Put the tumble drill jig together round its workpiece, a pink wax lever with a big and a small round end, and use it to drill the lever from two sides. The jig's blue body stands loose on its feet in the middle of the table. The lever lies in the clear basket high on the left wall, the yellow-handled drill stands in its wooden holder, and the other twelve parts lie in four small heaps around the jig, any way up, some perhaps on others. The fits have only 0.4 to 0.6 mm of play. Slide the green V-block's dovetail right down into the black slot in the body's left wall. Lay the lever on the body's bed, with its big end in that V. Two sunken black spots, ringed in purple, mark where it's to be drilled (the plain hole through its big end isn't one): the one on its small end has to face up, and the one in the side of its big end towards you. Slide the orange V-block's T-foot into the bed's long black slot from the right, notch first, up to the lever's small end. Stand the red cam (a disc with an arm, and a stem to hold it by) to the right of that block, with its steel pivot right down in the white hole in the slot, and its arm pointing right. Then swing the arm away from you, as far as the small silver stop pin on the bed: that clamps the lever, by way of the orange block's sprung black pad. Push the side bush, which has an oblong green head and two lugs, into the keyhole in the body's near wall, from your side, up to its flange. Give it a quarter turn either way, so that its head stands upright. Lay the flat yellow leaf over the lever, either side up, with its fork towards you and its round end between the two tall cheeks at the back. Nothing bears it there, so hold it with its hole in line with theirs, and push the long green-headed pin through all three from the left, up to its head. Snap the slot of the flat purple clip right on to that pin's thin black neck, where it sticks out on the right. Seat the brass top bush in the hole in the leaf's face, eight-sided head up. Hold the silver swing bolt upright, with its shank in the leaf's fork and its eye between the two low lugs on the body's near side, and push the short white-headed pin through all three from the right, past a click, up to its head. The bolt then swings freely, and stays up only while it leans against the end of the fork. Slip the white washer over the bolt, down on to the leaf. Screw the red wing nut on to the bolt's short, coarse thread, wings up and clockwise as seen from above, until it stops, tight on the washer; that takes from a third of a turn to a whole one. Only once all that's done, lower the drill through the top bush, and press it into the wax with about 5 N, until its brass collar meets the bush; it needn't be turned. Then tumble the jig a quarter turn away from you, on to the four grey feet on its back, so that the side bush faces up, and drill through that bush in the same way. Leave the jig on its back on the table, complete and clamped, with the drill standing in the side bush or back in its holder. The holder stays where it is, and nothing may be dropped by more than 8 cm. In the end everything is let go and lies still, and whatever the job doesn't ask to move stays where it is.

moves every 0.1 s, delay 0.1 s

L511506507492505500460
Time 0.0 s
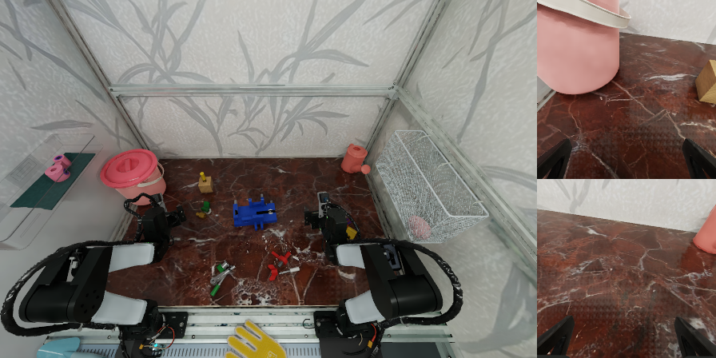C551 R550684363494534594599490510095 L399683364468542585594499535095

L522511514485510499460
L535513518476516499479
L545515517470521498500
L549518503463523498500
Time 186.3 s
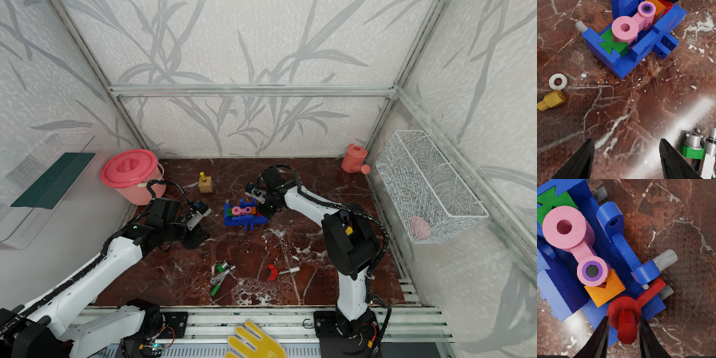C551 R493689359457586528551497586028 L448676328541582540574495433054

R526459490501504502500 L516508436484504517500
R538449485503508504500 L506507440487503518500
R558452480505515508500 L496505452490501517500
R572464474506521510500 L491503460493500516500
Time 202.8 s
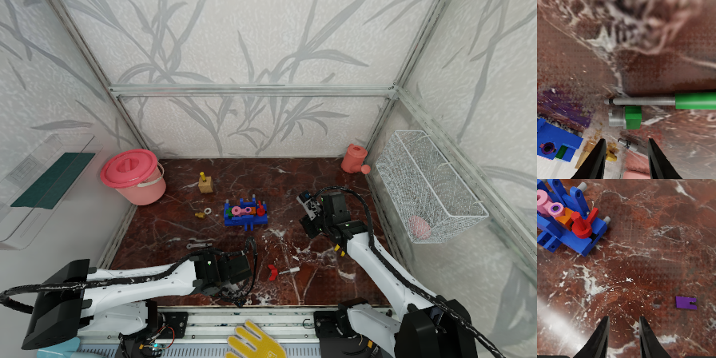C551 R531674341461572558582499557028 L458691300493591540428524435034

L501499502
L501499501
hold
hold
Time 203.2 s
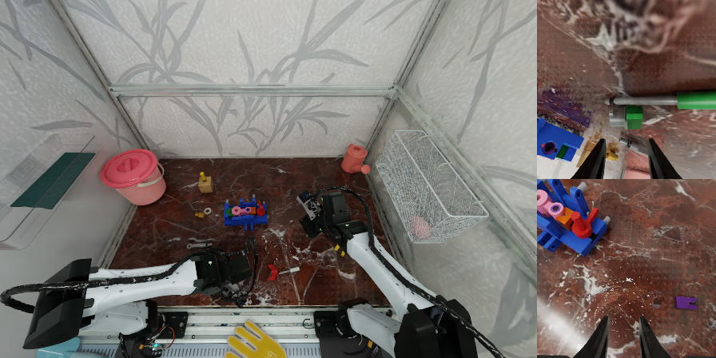C551 R531674341461572558582499557028 L458691300493591541428524435034

hold
hold
hold
hold
L502499501
L502499501
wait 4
L499507504500501498515
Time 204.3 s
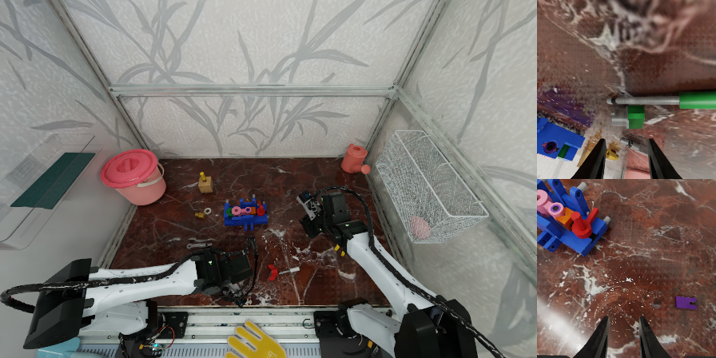C551 R531674341461572558582499557028 L458691300493591541428524435034

L497513507500502498515
L496518508500502497508
L495519504499503498500
L498517502499503498500
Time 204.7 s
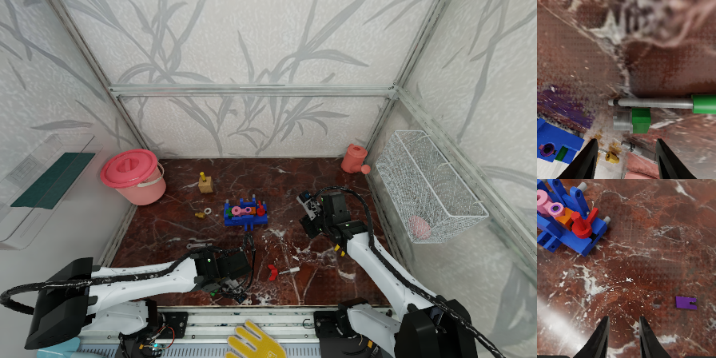C551 R531674341461572558582499557028 L457694303495590542428526435048

L500514501499502498500
L500514501
L498515500
L497515500
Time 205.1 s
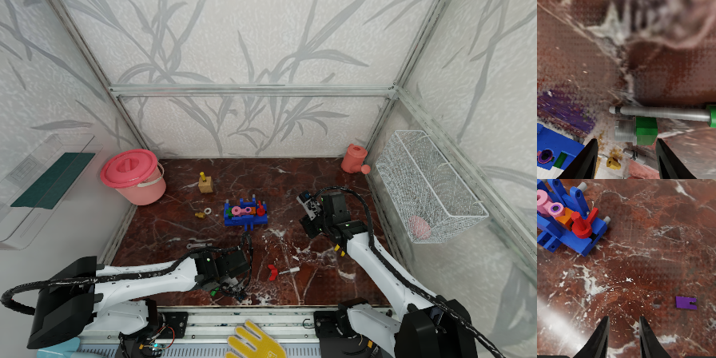C551 R531674341461572558582499557028 L458696305497590543428528436048

L496516499
L496516499
L495516497
L495516497
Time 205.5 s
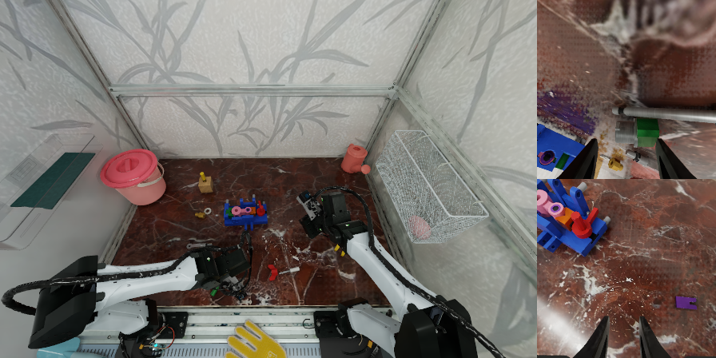C551 R531674341461572558582499557028 L458696306498590544428529437048

L495516497
L495516497
L495516497
L495516497
L495516497
L496504491498500501507
L496493486498500501507
L495493486
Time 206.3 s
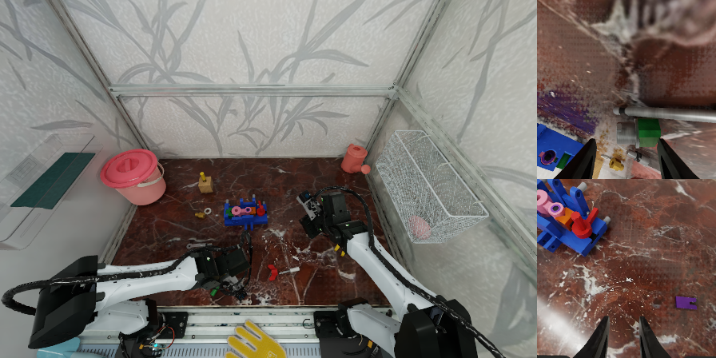C551 R531674341461572558582499557028 L458696306498590544427529437053

L496494489
L498495493
L499497494
L500499496
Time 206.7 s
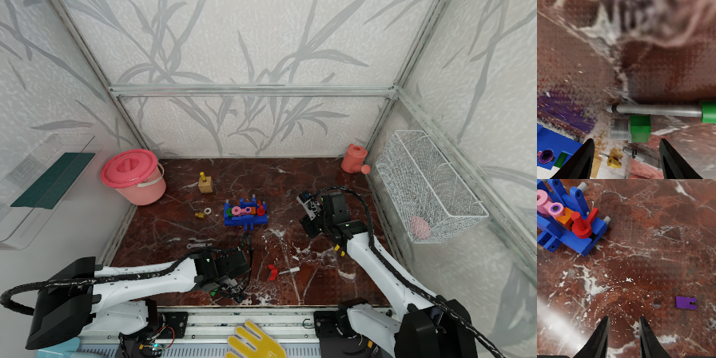C551 R531674341461572558582499557028 L457696304496590543427526437054

L500501497
L500504499
L500506500
L499508500
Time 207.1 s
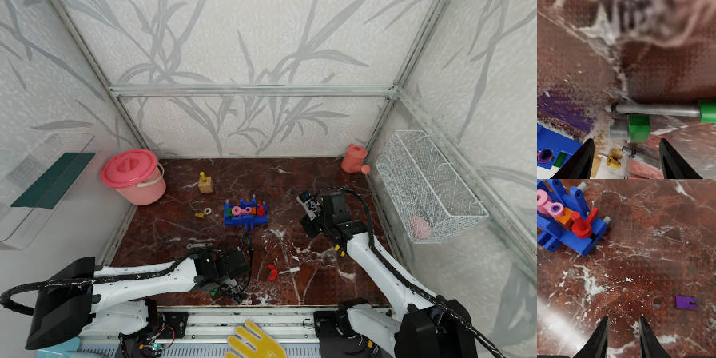C551 R531674341461572558582499557028 L457696304496590543427527437054

L499511500
L497513500
L495515500
L495516500
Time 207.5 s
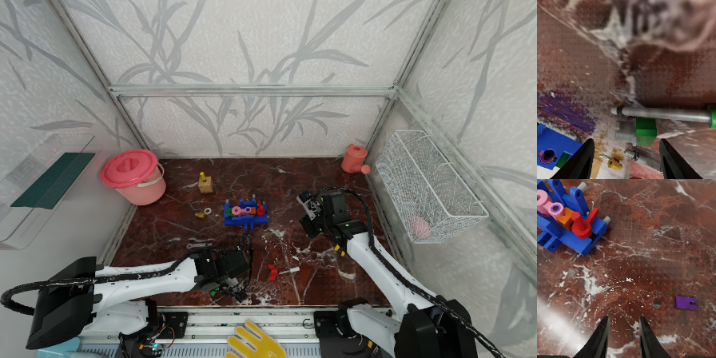C551 R531674341461572558582499557028 L458696305498590543428529437054

L495516500
L496513499
L496511498
L496509498
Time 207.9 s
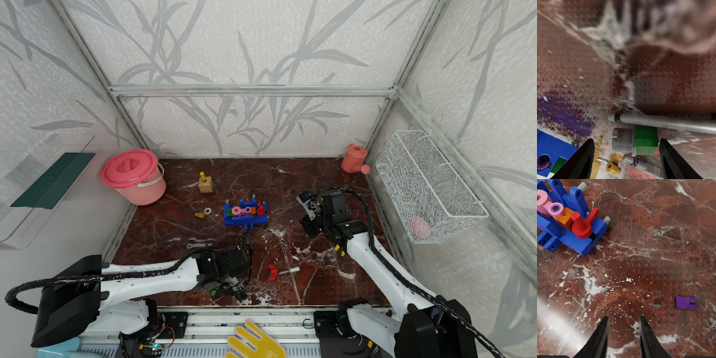C551 R531674341461572558582499557028 L458698306498590543428529437054

L495509497
L495509497498501502500
L494509496498501502500
L495507497
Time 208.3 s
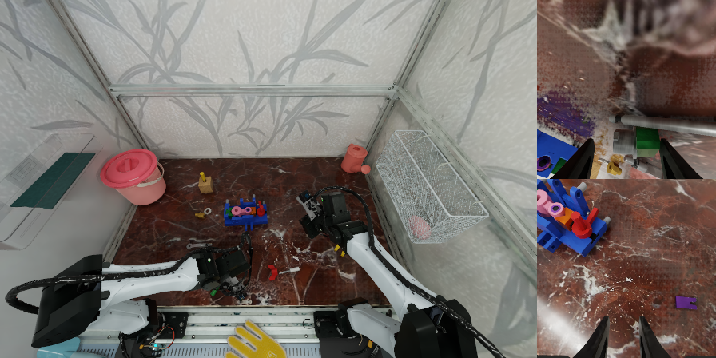C551 R531674341461572558582499557028 L458699306498590543428528437054

L497504498
hold
hold
hold
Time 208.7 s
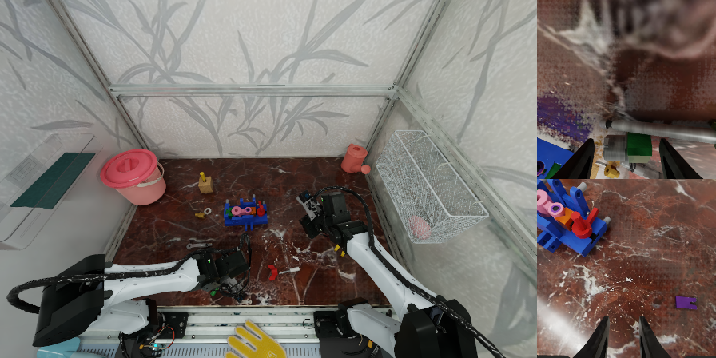C551 R531674341461572558582499557028 L457700305497591542427527437054

hold
L499500500500500500472
L500500500500500500472
L500500500500500500484
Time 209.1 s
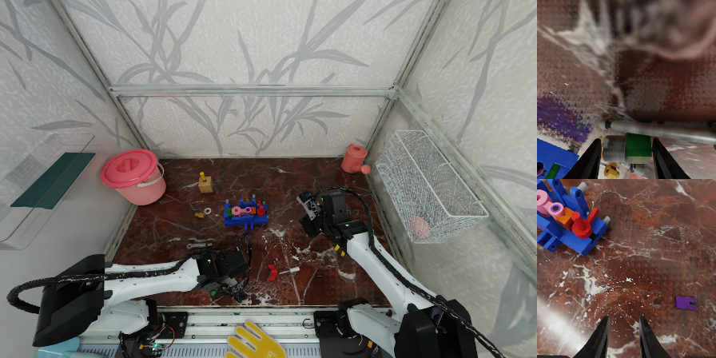C551 R531674341461572558582499557028 L457700305497591542427527437040

L500500500500500500490
L500500500500500500490
L500500500500500500490
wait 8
R500500501500500500518 L502484501499498498490
R500500500500500500518 L505469501499496495490
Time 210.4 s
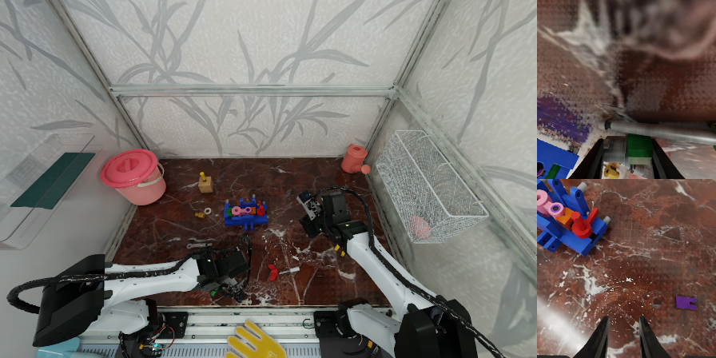C551 R531674341461572558582499557032 L457700305497591542427527437037

R500500500500500500509 L517467506497489482490
L529470510497482470490
L535479513495477462490
L542483514494476458490
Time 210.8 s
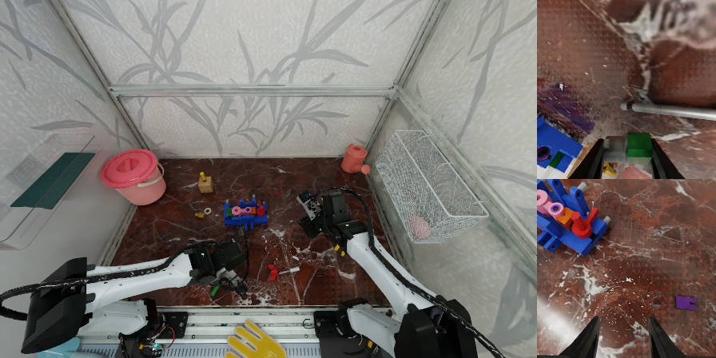C551 R531674341461572558582499557045 L460694307506592539438534429037

L546480516493477454490
L547475517493477452490
R486498506503505506500 L548465521493479449490
R472496512506511512500 L549457522493481447490
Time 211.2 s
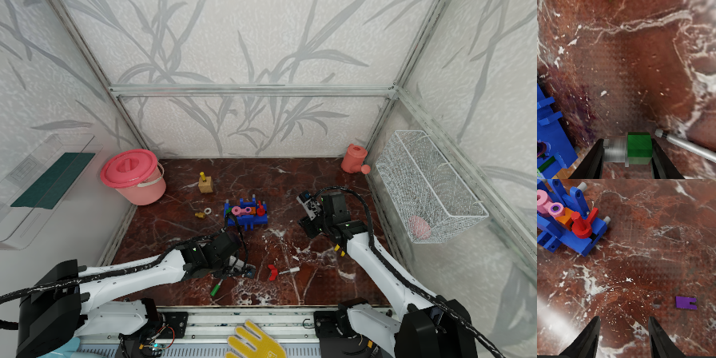C551 R531674341461571558583499556045 L470693310530588536473544414037

R454491514509518522500 L546447524493483446490
R444489513509522531500 L544439523493486445490
R444483509508525539500 L539429521493490444490
R447475508507526545500 L534421519494493442490
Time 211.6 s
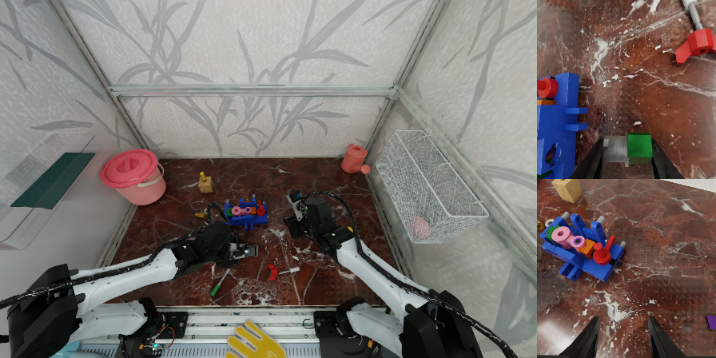C551 R516672342456560567587511548045 L481684317559572537510539408037

R453469501505524549500 L525412514495498442490
R457465496503521551500 L518404509496502441490
R464463489500518552500 L509401501498507445490
R468463484498515553500 L503402493501511449490
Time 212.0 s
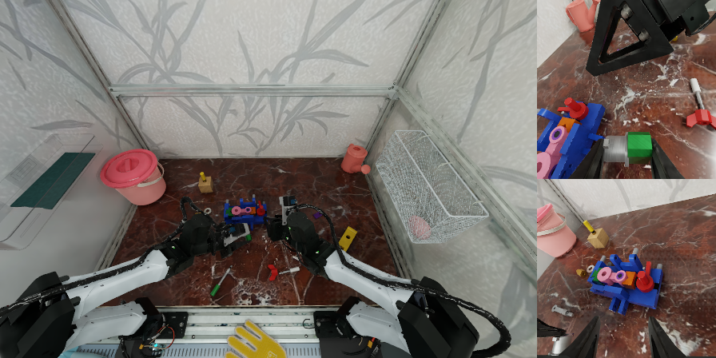C551 R498666340448537577582545534045 L485667322583541538534518407037

R475464479495512553500 L498412485504513457490
R479466475493509553500 L495422480505515464490
R485467472490506553500 L493434479507514472490
R490468471489504553500 L492443480507513478490
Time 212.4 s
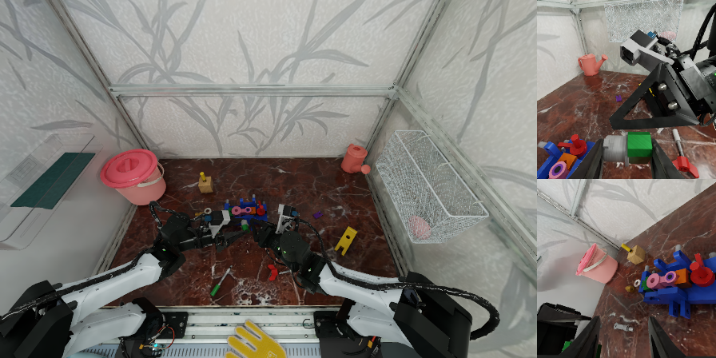C551 R486656331441514580555580526045 L484649321595509531531501405037

R496469470486502552500 L495456483508509484490
R497470467485499551500 L498466487507506489490
R501473468485497547500 L499475490506504493490
R504477472486496543500 L499479493505502494490
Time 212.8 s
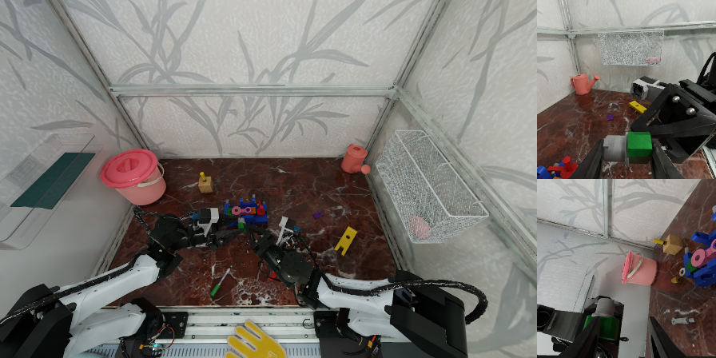C551 R482646321439495579512598515045 L482641318597497524524499403037

R508485479487497535500 L499480494506501495490
R509489484488497529500 L499481495506501495490
R510492487490498523500 L499484496505501496490
R509495489492498519500 L500490497503501497490
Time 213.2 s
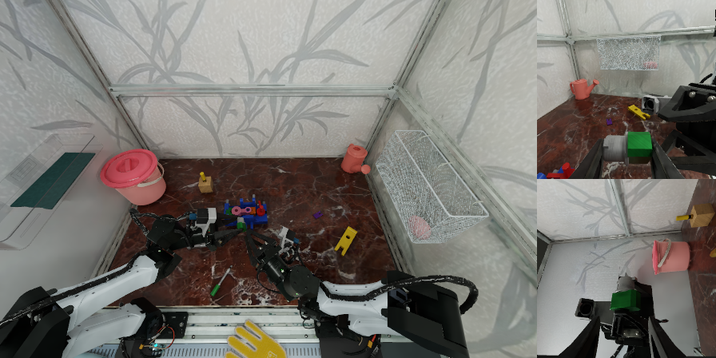C551 R482640314439483577478597504045 L482638317597494523523501403037

R507499492494499513500 L500495499
R506503496496500507500 L500498500
R504505498497500503500
R503507498
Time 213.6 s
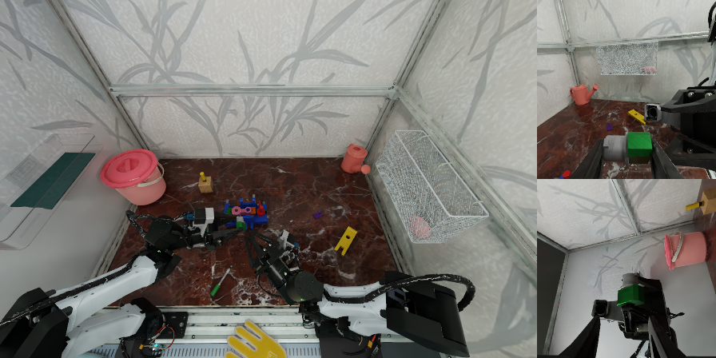C551 R484637312441478578465594499045 L481636316597491522522502403037

R503508498
R503508498
R502507498
R501504498
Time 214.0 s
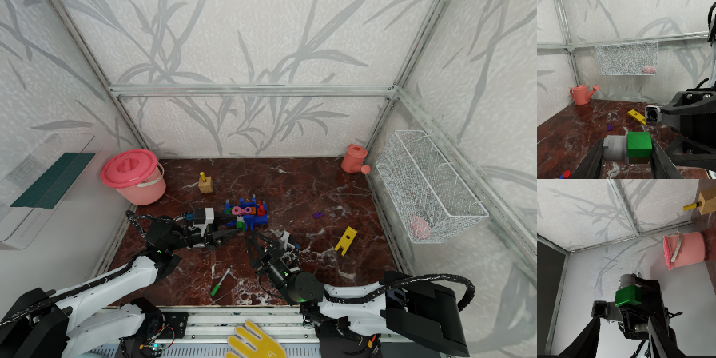C551 R484638312441479578464593498045 L481636316597491522522502403037

hold
hold
hold
hold
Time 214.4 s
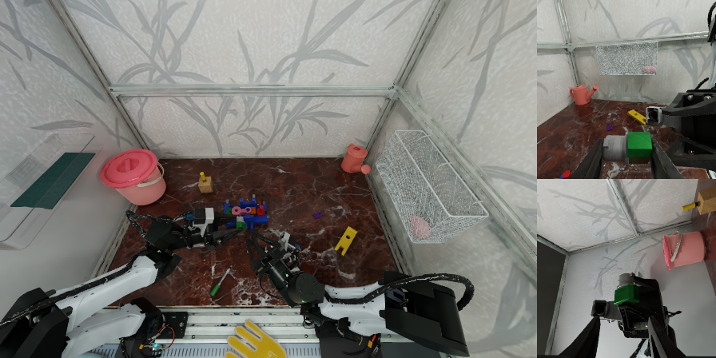C551 R485639311441479578464593498045 L481636316597491522522502403037

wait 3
R495499503501500499500
R490497507502499498500
R488495509
R486489510503498500500
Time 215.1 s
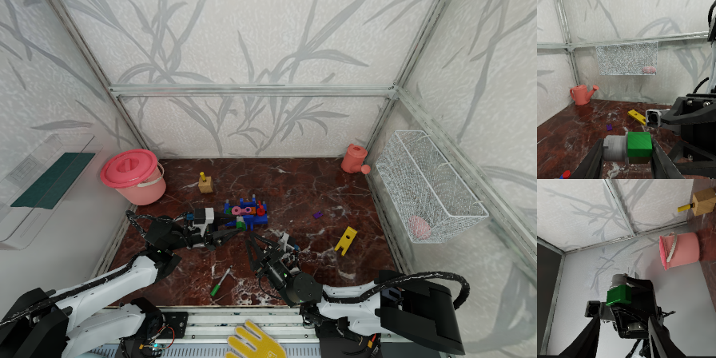C551 R483641312440481578467594497045 L481636316597491522522502403037

R487486510503498501500
R487487509
R488488508
R488490508
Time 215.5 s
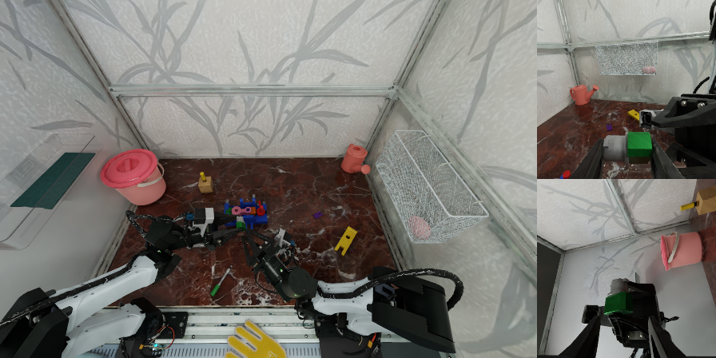C551 R481639314440480577466594498045 L481636316597491522522502403037

R490492508
R490492508
R490492509
R490492508
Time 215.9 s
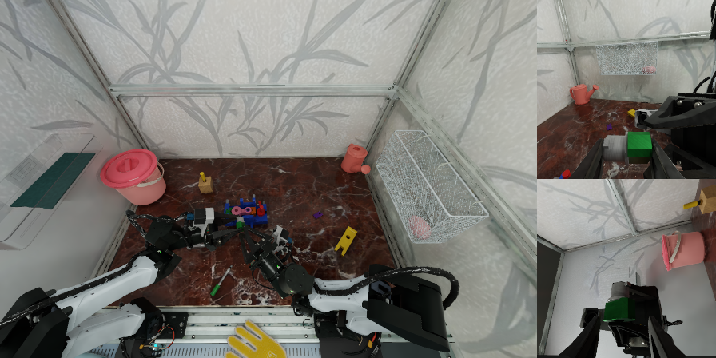C551 R479638316440480577466594498045 L482636317597491522522502403037

R492493506
R494494504
R495493503
R495493503
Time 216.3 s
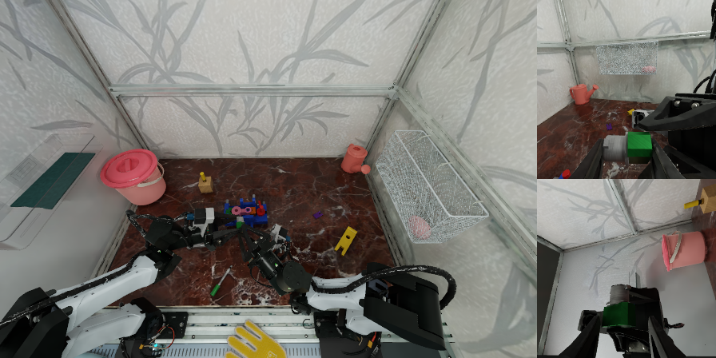C551 R478638317439480577467594498045 L482636317597491522522502403037

R496493504
R497494503
R498497502
hold
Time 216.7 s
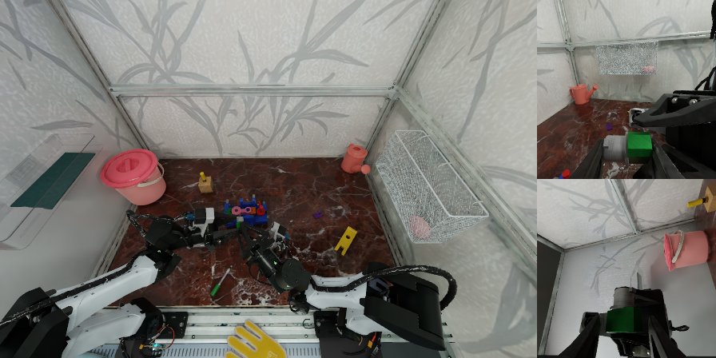C551 R477637318439479577466594499045 L482636317597491522522502403037

hold
hold
hold
hold
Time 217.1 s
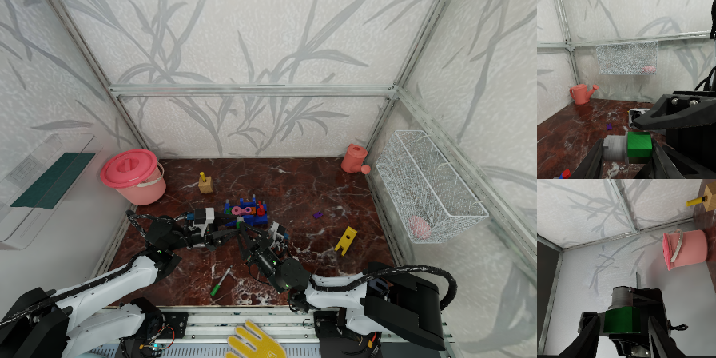C551 R476637318439480576467594498045 L482636317597491522522502403037

R502499500
R502499501
R503499501
R503499502
R503499500
R502500499
R502500498
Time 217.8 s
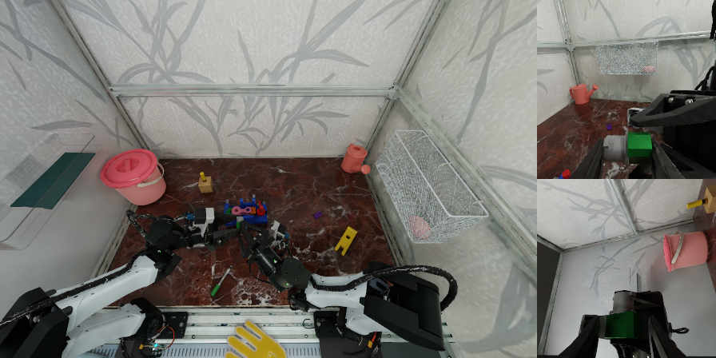C551 R477637319439480577467594498045 L482636317597491522522502403037

R502499499
R502500499
R502500499
R502500499
R502501499
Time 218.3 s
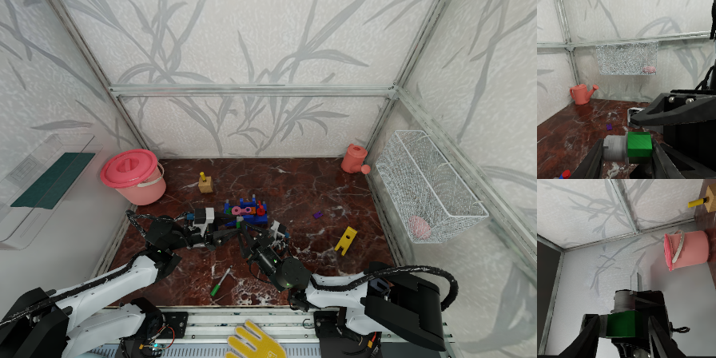C551 R477636319439479576466594499045 L482636317597491522522502403037

R501502499
R501504500
R501504500
R500503500
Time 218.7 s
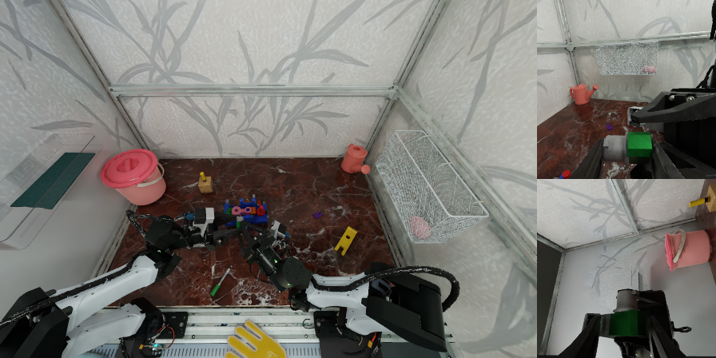C551 R477636319439479576466594499045 L482636317597491522522502403037

hold
hold
hold
R500500500500500500475
R500500500500500500475
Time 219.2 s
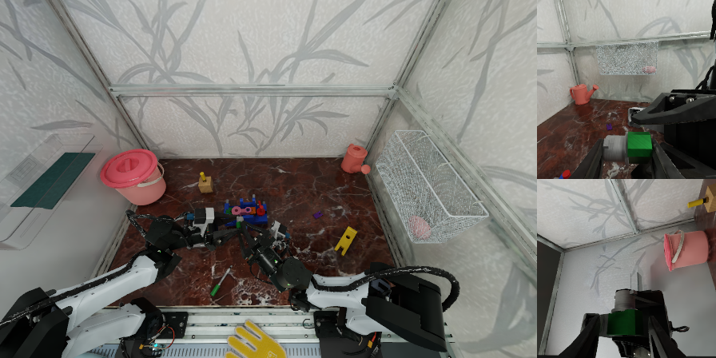C551 R477636319439479576466594499034 L482636317597491522522502403037

R500500500500500500487
R500500500500500500491
R500500500500500500490
R500500500500500500490
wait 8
L500500500500500500514
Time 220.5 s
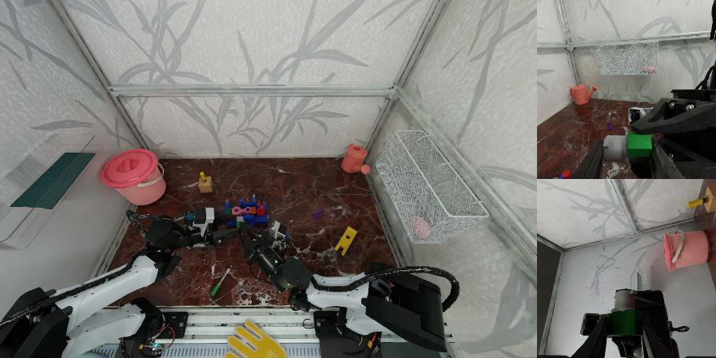C551 R477636319439479576466594498031 L482636317597491522522502403037

L500500500500500500509
L500500500500500500506
L500500500
hold
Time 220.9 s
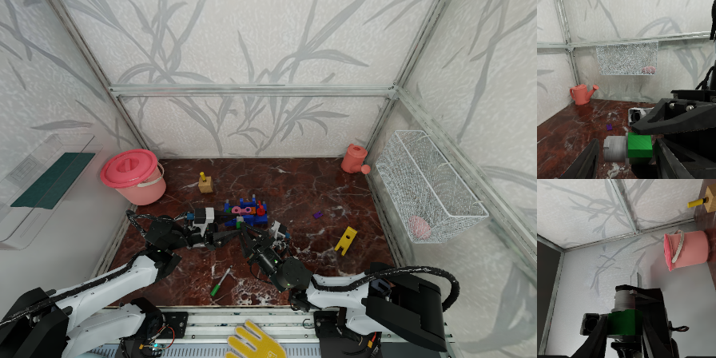C551 R477636319439479576466594498031 L482636317597491522522502403046

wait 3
L486501497
L472503494
L463510505498494503500
L461521516494489507500
R492514506500503491490 L463536535487482513500
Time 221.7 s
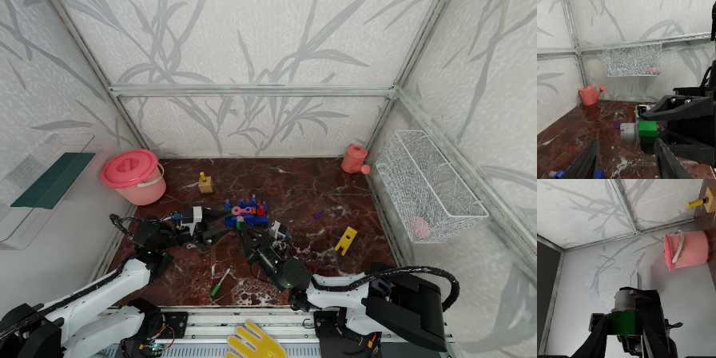C551 R477636319439479576466594498031 L473634319596490527528505404046

R485527513501506481490 L464549547482478518500
R477545521502509469490 L459554550480475523500
R473553527504512461490 L452557550479473526500
R476557529506512456490 L443565537476474530500
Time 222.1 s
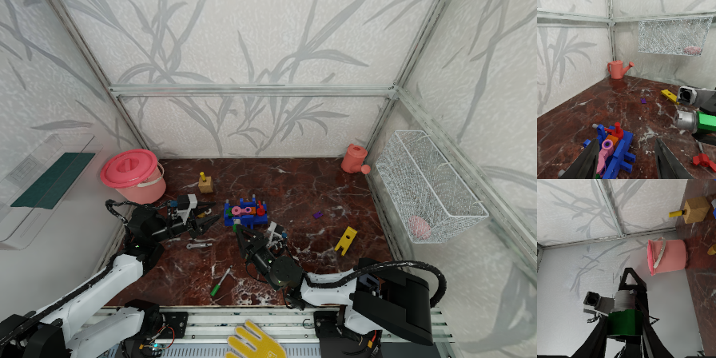C551 R473647322438491578484599499031 L461643335586509550550498413046

R481561529506512453490 L437572524473475532500
R488563527507510452490 L437569506471480531500
R492565525507509451490 L440565493471485530500
R497561523506507454490 L451554483474491525500
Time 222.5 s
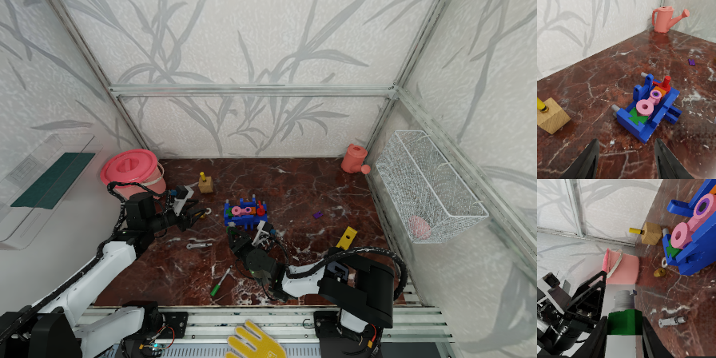C551 R465667329445514583528596502031 L442659347563543565572498431046

R500554521506506458490 L460545478476495521500
R502542521505505467490 L471535476480498517500
R503534523505504474490 L478527477483499513500
R503523524504504483490 L487519482488500509500
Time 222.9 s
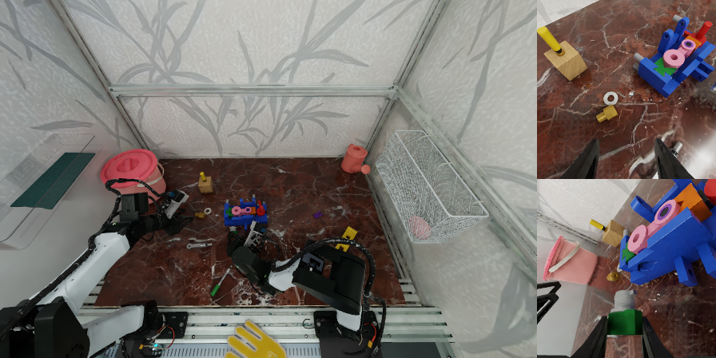C551 R464685334456531584562579504031 L429670344546567558578500438046

R503515524504503489490 L494514486492501505500
R501506517503503494490 L498510491495501503500
R498500511503502497490 L499507493497501502500
R496497506 L500505495497501501500
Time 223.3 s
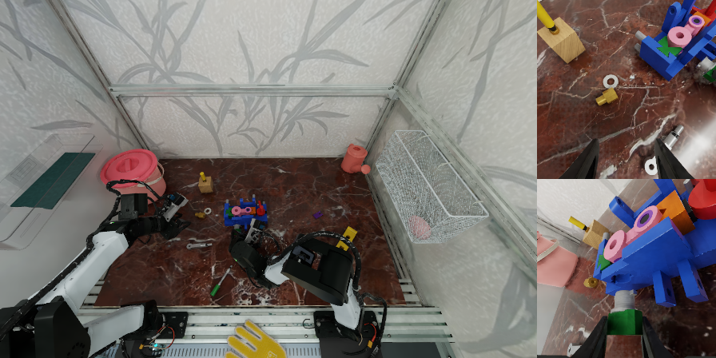C551 R466692339461535586570571503031 L427673342542573554579501438046

R496496505 L500505495497501501500
R496497504 L500504496
R496497504 L500502498
R497498503 L501501499
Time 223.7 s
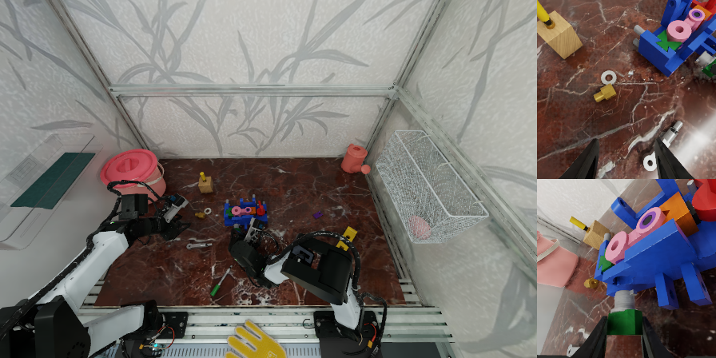C551 R466691340461534586571571504031 L427674340542574552578500438046

R500498503
R501499502
R501498502
hold
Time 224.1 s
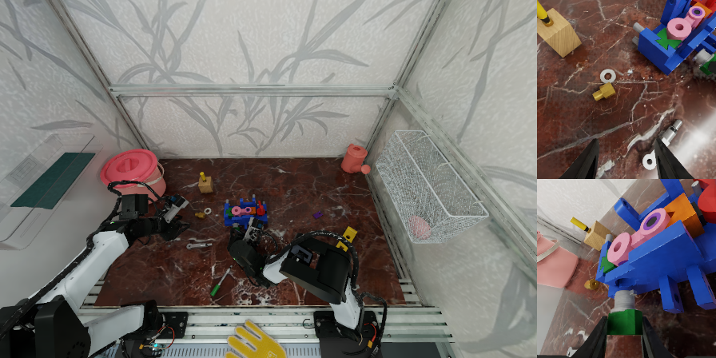C551 R465691341462533586571570504031 L427674340542575552578500438046

hold
hold
hold
R501500498499499500490
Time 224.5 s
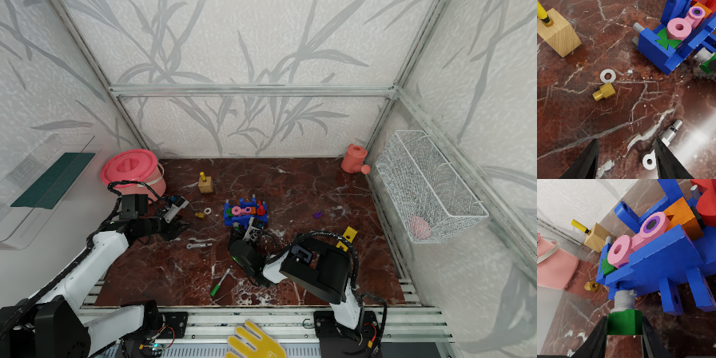C551 R466691341463533587571570504031 L427674340542575552578500438046

R502500496
R502500496
R502500496
R503500499
R503500502
R502500504
R501500504
R500499503
hold
R497499500
R497499500
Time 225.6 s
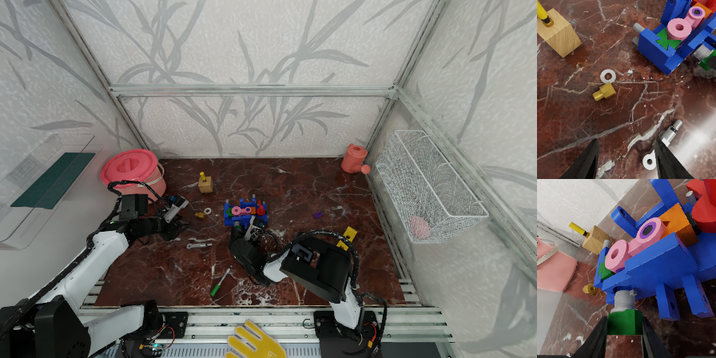C551 R466691342464533587571570503031 L427674340542575552578500438046

R498499500
R498499500
R498499500
R499498500
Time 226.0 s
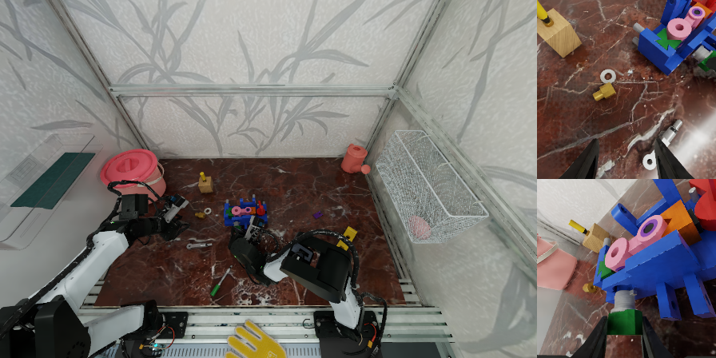C551 R466691342462534586571570504031 L427674340542575552578500438046

R499498500
R500498500
R500498500
R500498500
R500498500
R500498500
R500498500
R500498500
R500498500
R500498500
R500498500
R500498500
R500498500
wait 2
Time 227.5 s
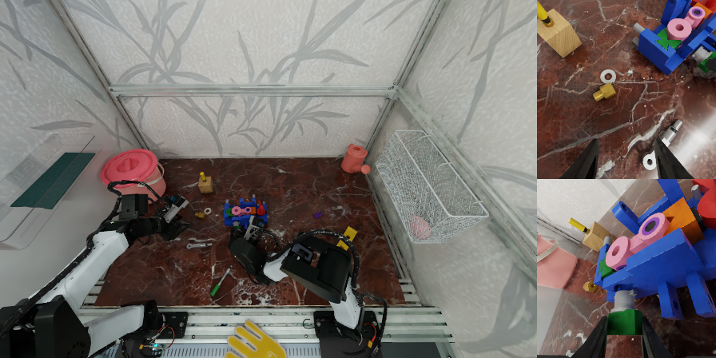C551 R466691342462534586571570504030 L427674340542575552578500438046

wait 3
R501500501
R501499501
R501499501500500499490
R501499501
R501499502
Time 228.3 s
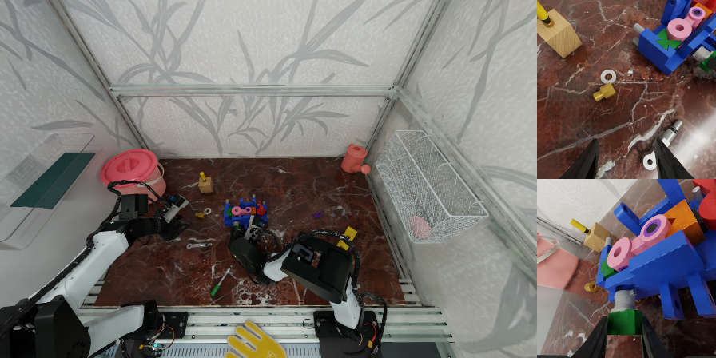C551 R466690342462534586571570504030 L427674340542575552578500438046

R501500502
R501501502
R501501502
hold
